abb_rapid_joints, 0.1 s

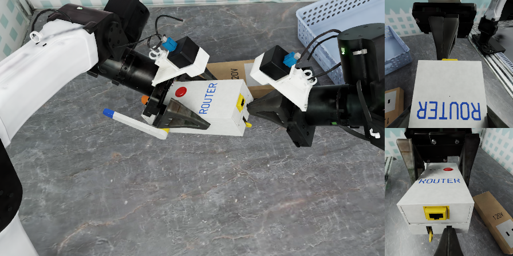R joints 27 82 56 -12 -41 -27, 299 -34 212, 24 85 -47, 96 -27 0, 0. L joints -19 108 89 -63 65 82, 309 45 213, -22 -88 -42, -97 24 1, 72. Camera -1 5 713, 47 11 -88, 6 -99 -9
T_ROB_R: MoveAbsJ [26.7,81.9,55.8,-12.3,-41.2,-27.3], vmax, fine, tool0;
T_ROB_R: g_MoveTo 0.0;
T_ROB_L: MoveAbsJ [-18.5,108.5,88.8,-63.1,64.9,82.2], vmax, fine, tool0;
T_ROB_L: g_MoveTo 72.3;

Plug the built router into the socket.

T_ROB_R: MoveAbsJ [26.7,81.9,55.8,-12.3,-41.3,-27.3], vmax, fine, tool0;
T_ROB_L: MoveAbsJ [-18.5,108.5,88.8,-63.2,64.9,82.2], vmax, fine, tool0;
T_ROB_L: g_MoveTo 31.6;
